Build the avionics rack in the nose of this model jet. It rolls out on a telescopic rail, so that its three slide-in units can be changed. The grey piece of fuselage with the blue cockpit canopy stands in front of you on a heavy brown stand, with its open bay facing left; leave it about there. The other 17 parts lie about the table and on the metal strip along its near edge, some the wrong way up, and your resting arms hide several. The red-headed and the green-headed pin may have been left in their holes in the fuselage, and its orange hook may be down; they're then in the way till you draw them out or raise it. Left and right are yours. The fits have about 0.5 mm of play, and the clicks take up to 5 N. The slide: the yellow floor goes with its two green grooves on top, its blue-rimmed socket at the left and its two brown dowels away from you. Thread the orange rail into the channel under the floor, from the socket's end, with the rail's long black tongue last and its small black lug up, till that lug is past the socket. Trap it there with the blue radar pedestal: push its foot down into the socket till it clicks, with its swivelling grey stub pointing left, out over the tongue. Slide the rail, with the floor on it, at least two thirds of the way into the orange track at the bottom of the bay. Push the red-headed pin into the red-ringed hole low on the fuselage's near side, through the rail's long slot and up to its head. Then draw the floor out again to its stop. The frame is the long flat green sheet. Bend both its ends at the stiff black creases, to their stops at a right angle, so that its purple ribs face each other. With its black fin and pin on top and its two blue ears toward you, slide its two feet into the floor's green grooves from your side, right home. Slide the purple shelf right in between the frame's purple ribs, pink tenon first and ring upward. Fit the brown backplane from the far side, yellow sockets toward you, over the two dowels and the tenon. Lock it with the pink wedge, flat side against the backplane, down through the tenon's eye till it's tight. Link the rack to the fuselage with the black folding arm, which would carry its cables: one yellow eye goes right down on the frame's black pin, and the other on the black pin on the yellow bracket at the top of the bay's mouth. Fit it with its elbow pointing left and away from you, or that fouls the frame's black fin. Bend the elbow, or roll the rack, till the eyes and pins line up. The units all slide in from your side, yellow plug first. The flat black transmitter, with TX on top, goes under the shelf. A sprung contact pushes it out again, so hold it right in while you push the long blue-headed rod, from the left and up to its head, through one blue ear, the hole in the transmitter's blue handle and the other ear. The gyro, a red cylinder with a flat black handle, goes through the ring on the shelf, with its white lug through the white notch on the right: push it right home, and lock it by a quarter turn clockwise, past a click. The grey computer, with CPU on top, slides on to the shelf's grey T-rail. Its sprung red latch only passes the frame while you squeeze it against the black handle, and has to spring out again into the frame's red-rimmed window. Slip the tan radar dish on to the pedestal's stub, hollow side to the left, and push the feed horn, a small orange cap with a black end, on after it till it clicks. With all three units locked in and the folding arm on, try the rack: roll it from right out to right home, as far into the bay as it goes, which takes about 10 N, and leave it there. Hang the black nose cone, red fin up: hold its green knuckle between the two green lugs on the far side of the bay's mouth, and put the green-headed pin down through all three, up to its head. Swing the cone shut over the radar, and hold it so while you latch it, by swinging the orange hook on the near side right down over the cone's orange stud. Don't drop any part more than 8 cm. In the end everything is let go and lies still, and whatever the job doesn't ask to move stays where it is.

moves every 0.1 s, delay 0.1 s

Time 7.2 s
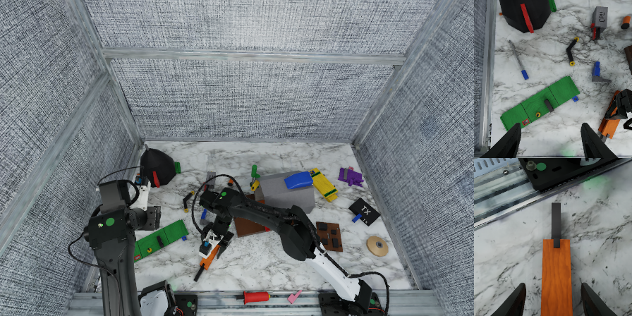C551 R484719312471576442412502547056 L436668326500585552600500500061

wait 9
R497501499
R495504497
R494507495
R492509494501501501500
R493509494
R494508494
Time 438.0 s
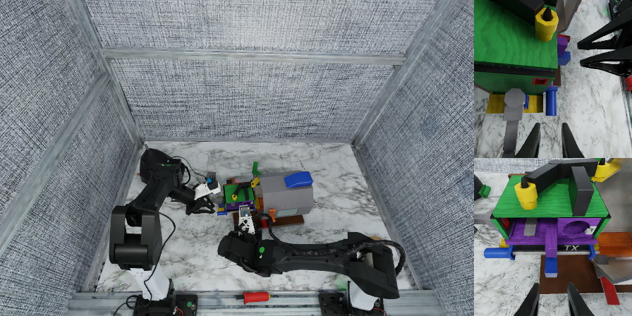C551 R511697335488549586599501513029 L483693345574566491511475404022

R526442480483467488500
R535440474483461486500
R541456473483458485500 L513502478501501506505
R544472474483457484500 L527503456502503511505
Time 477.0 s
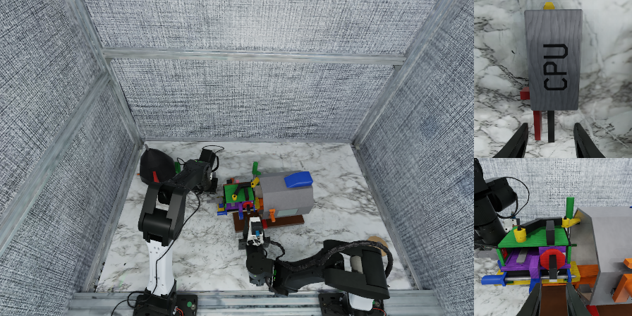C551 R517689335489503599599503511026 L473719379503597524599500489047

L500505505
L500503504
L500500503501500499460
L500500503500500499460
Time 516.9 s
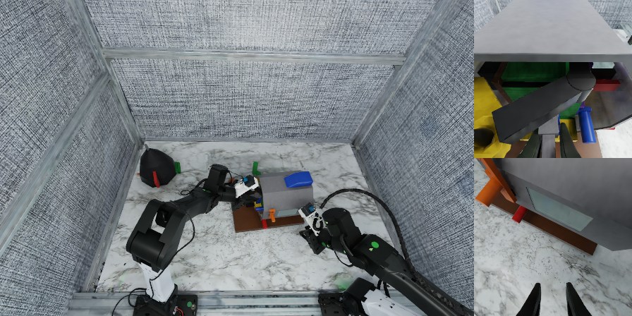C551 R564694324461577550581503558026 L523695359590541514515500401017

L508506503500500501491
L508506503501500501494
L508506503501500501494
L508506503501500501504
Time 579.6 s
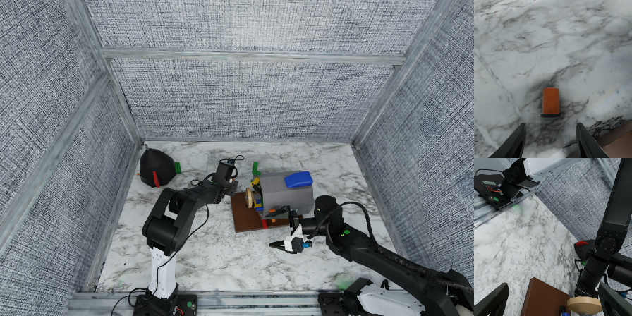C551 R530679319403525497480431570091 L497716386521577560595499469051

hold
L501505504
L502510507
L502511508
L503510510
L504506511
L505502514503500499500
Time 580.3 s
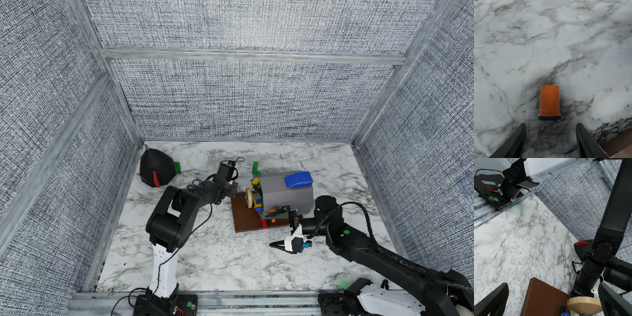C551 R530679319403525497480431570091 L497721387520579558595499468051

L504501512503499499500
L503502512
L503503511
L503504512
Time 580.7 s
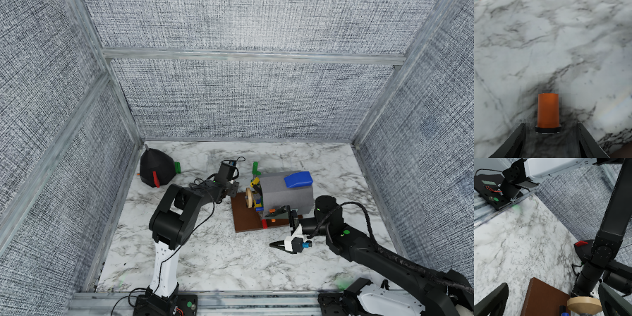C551 R530679319403525497480431570091 L498722388520579558595499468051

L502502511
L501501508
L501501506
L500501505502499500460
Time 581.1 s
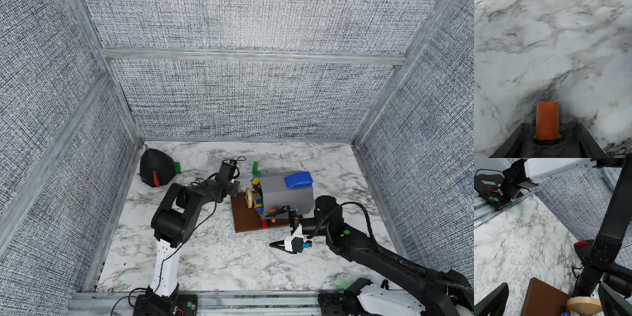C551 R530679319403525497480431570091 L499723390520578559595499468051

L500501505502499500460
L500501505502499500468
L500501504501500500478
L499501502500500500478
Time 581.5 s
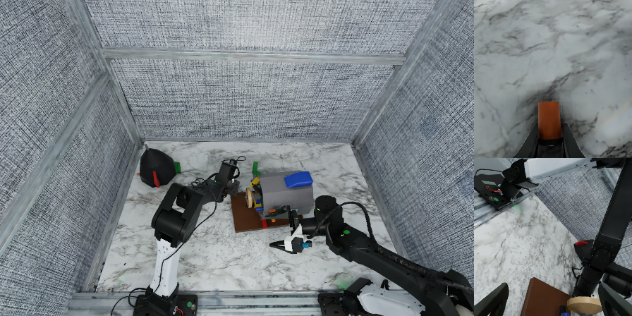C551 R530679319403525497480431570091 L499723391521577560595499468023

L499501501500500500478
hold
L498501500
hold
L499501500
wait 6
L500489497500501500490
L500476496500503500490
L500467481501517500490
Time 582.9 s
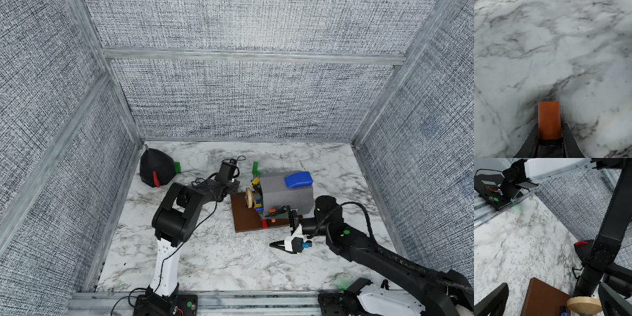C551 R530679319403525497480431570091 L499723392521577560595500468023

L501458466502530499490
L502451454504540497490
L507451449505546496490
L511456445505550496490
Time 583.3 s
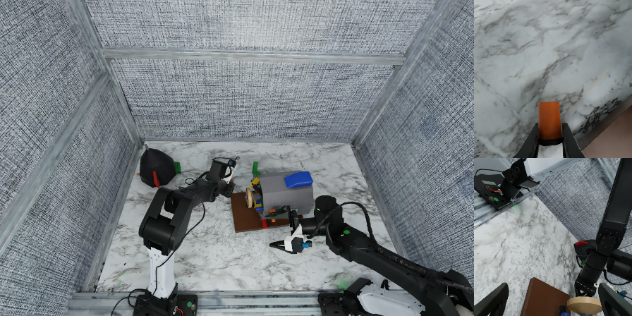C551 R530679319403525497480431570091 L496714384534577554585499447023

L512463440504552496490
L512466436503553496490
L511466433502554496490
L510465436502550495490
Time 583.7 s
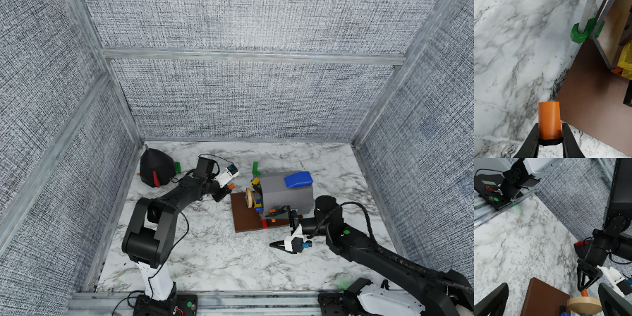C551 R530679319403525497480431570091 L496705372557575534552500415023

L510462441503546494490
L509468454503533494490
L507475465501521495490
L506481476500512495490
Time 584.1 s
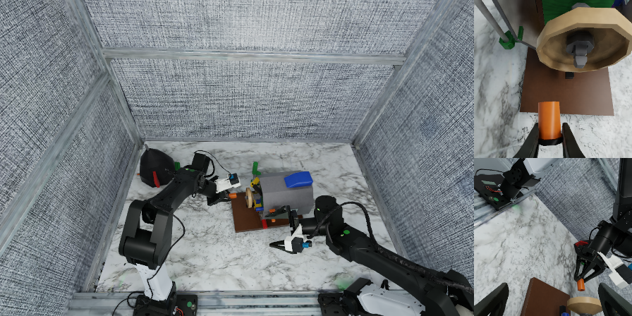C551 R530679319403525497480431570091 L497699360567574510514501401023

L505482483500507495490
L505482488501504495490
L505482490501503495490
L504484492501502496490
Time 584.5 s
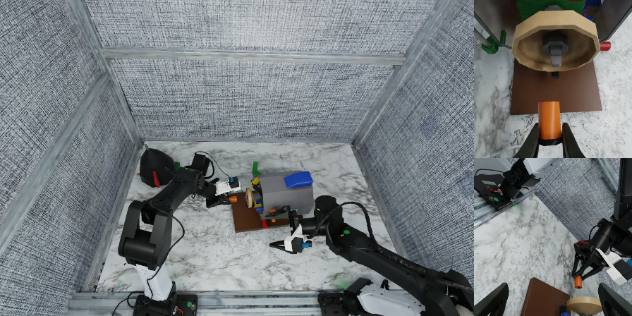C551 R530679319403525497480431570091 L498698358568573507509500400023

L503490494
L502497497
hold
hold
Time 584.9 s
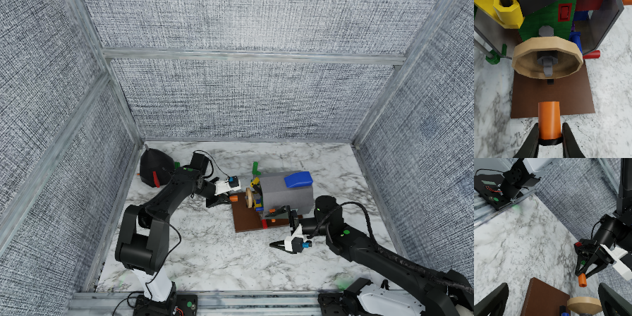C551 R530679319403525497480431570091 L498695356571571506508501400023

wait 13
L503501501
L506501502
L507502502
L509503501501501501490
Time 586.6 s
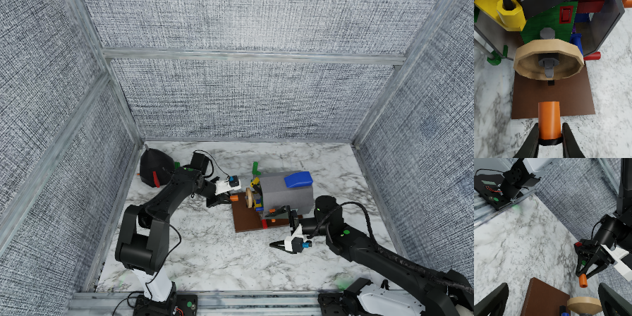C551 R530679319403525497480431570091 L499694356571570507508501400023

L509504502
L508505502
L508505503
L507505503501500502490
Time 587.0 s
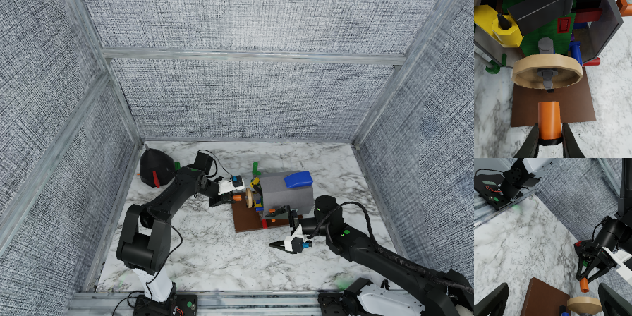C551 R530679319403525497480431570091 L502694356572570506507502400023

L507505503
L505505503
L502505503
L500505503
